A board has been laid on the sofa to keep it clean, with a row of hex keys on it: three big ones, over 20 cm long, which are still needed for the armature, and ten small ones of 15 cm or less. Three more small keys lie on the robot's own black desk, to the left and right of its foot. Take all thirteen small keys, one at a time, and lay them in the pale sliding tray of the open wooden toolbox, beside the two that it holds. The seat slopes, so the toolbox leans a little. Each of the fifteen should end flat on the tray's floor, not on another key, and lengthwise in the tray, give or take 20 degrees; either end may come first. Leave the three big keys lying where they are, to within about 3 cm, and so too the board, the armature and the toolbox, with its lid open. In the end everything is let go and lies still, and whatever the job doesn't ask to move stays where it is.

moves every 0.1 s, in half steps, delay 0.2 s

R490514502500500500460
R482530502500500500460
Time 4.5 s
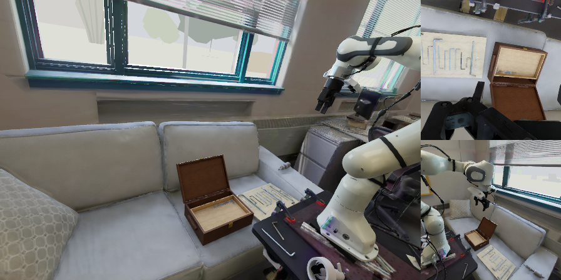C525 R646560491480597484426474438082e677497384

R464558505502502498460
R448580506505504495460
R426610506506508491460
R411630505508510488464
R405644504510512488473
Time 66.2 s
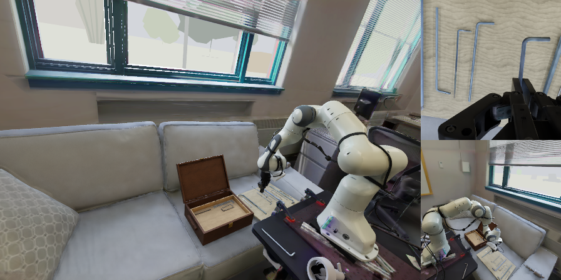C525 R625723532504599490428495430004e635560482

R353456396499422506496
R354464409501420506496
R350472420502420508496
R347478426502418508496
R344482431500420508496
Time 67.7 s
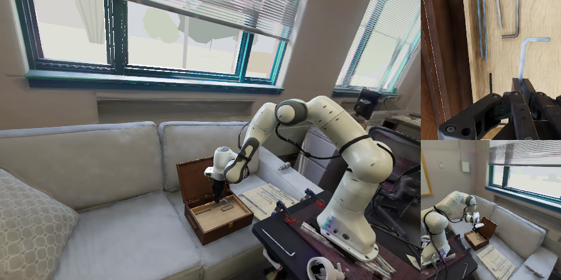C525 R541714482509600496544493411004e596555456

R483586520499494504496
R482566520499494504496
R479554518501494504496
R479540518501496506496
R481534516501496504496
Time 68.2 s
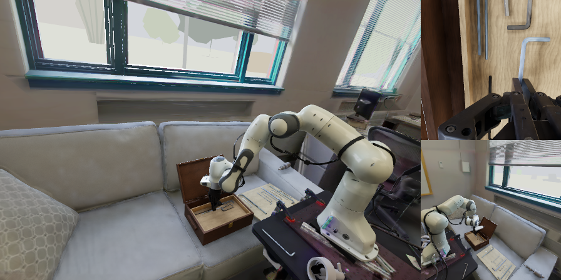C525 R540728481510599496547492412004e593568456

R480526514501496504496
R482522514499496504496
R482518512499496504496
R484516511499494504496
R484516511499494504496
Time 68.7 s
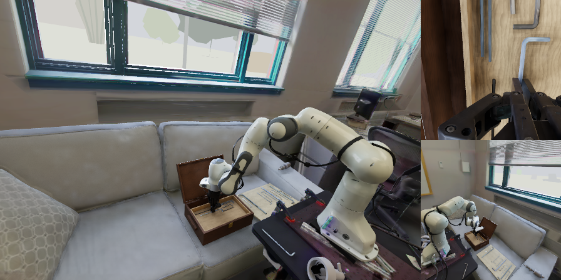C525 R539731482510599496547492412004e593572456

R486516511499496504496
R487514509
R491512504
R494506501
R496502499
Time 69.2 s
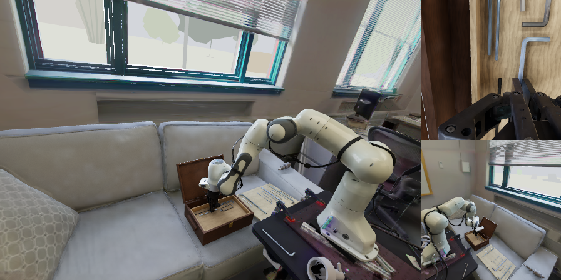C525 R538732483509600497549493413004e593574456

R497498496
R499496496
R501496496
R501496496
R502496498
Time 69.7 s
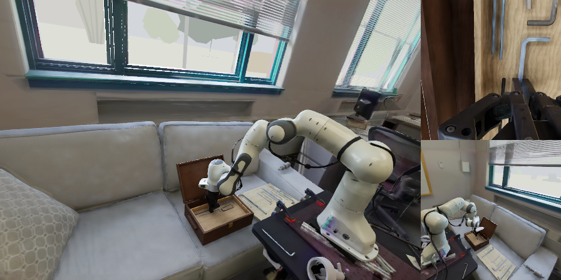C525 R537734484508600496549493413004e593575456

R502496498
R504496497
R504496499
R504496499
R504496499
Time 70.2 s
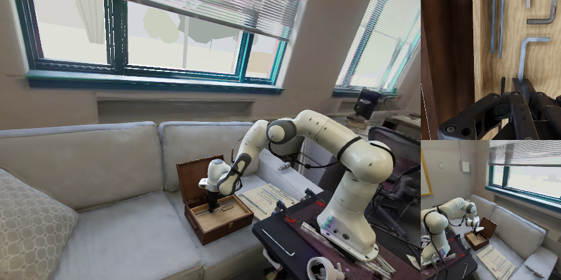C525 R537734483508600496549493413004e593575456

R504496499
R504496499
R504496499
R504496499
R502496500
R502496500
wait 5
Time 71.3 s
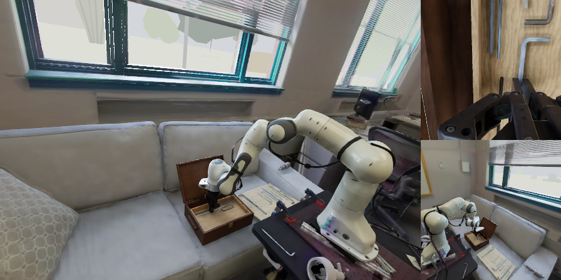C525 R537733483508600496549492413004e593575456

hold
R500502502502500500514
R500502502502500500505
hold
hold
hold
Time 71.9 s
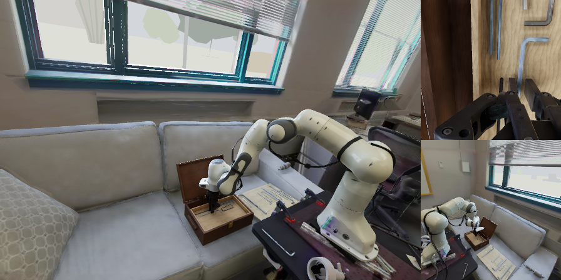C525 R537733483508600496549492413011e593575456

hold
hold
hold
hold
hold
hold
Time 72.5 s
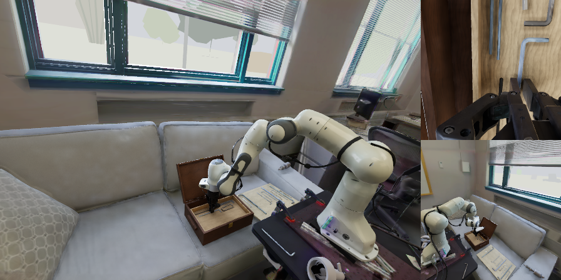C525 R537733483508600496549493413009e593575456

hold
hold
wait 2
R496480501
R496462501
R503424505
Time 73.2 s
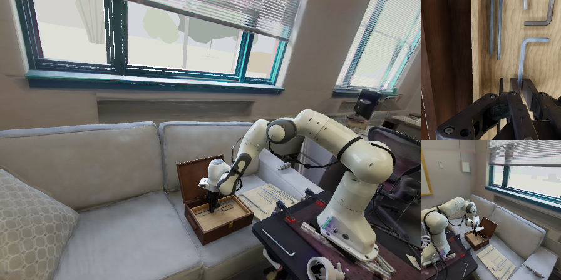C525 R537733483508600496549493413009e593574456

R510394508498504500500
R562384524498514498500
R612384541497524496500
R664410555497536496511
R689436560496542499511
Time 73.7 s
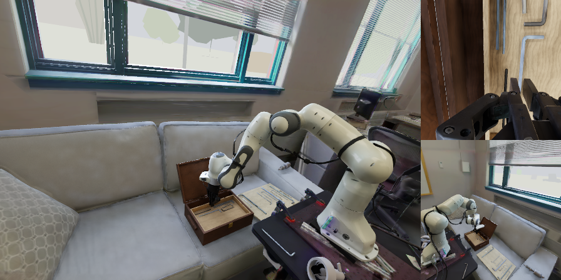C525 R536723486507600498547495412009e593566456

R697462557496548501508
R692478552496552501500
R681488552496556501500
R674492553498558500500
R667496559498560500500
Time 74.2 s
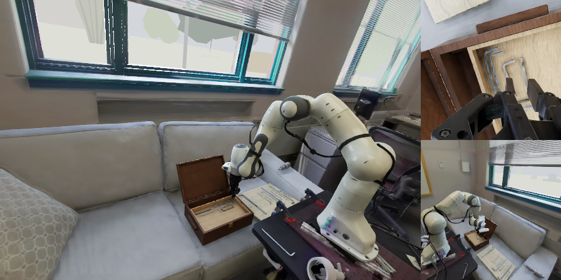C525 R572713502508600496518494402019e608550466

R662500566498562502500
R659504571498564502500
R656510575498564502500
R652516580498564502500
R649524585498562502500
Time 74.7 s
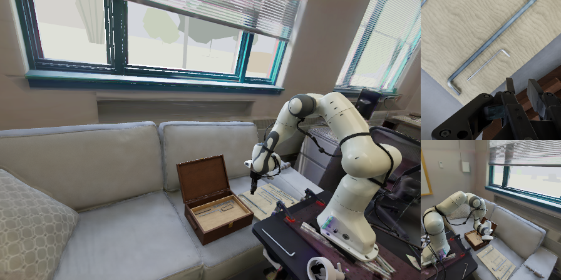C525 R606713516507599493477495403019e624548475

R645532594498560502500
R644542598498558502500
R640552601496556503500
R639560603496554503500
R637570605496548503500
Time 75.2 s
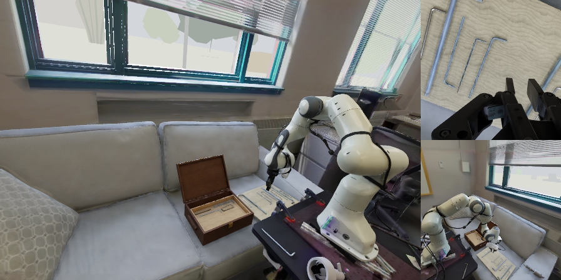C525 R635714530505600493444497417019e640550481

R637578605496544503500
R623588596496534503500
R611598588496526503500
R581604568497514505500
R559608553497508505500
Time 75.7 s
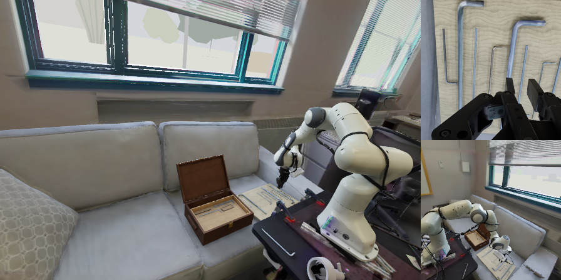C525 R666722549504600492420498440019e656565486

R531598535
R515588524
R505568515
R502552510
R502536508
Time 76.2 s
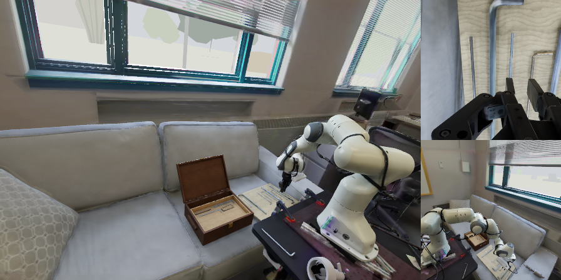C525 R676736556503600491417498444019e662582485

R503526505
R503518504
R504516499
R504516497
R503516495
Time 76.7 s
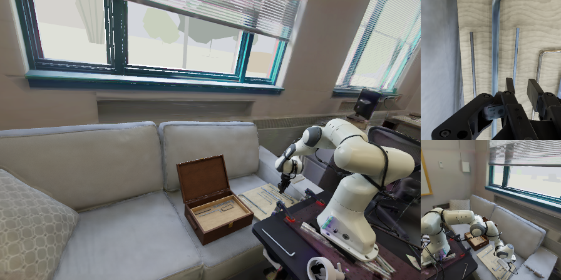C525 R676739558503600492417498444019e663588484

R502514498
R500512502
R498506502
R496502503
R496498503
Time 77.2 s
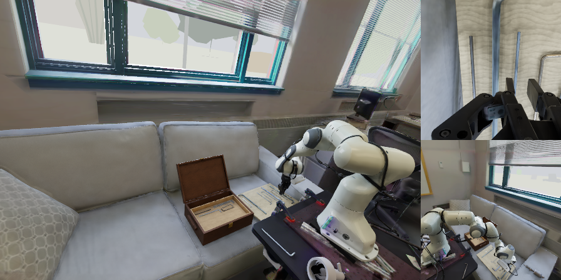C525 R677741557502599490417496444019e664590484

R496496501
R498496500
hold
hold
hold
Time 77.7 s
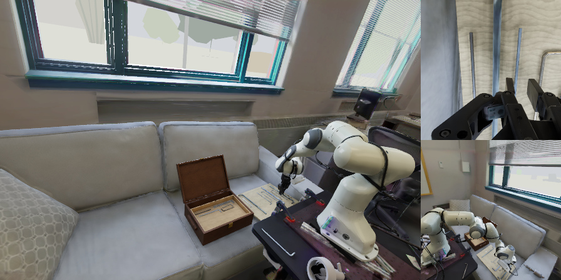C525 R677741558501600490417495444019e664591484

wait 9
R500506498500496498500
R498512500500494498500
R498518500500494498500
R498522502
R501524504
R501524506
R504522507
R504520507
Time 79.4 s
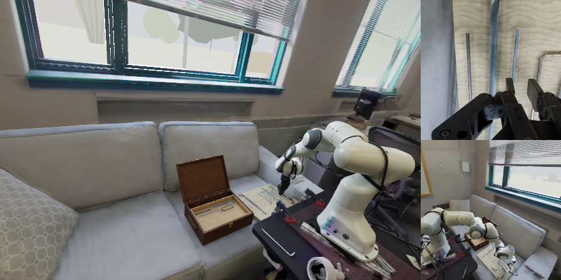C525 R676742557501599489418494443019e664592484

R504520509
R504518509
R504516509
R504516509
R504514509
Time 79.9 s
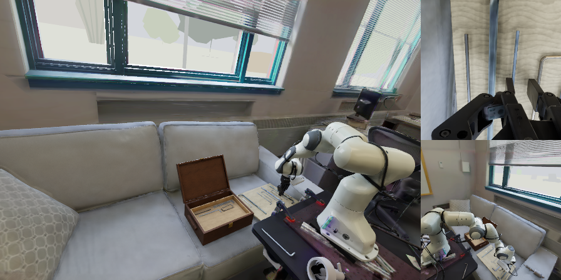C525 R676744556501599489418494442019e664593483

R504514509
R504514507
R501510506
R501506504
hold
